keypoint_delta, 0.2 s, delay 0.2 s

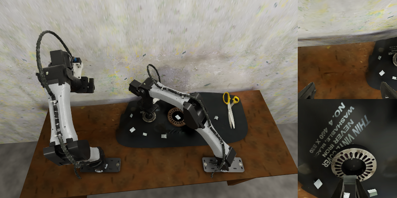R -20 870 481, -1 100 0, 76 1 -65, 19. L -309 619 470, -2 88 47, 100 1 1, 93. Camera 929, -1 84 55, 100 2 0

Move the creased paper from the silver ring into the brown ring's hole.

R550497501504502482510500511
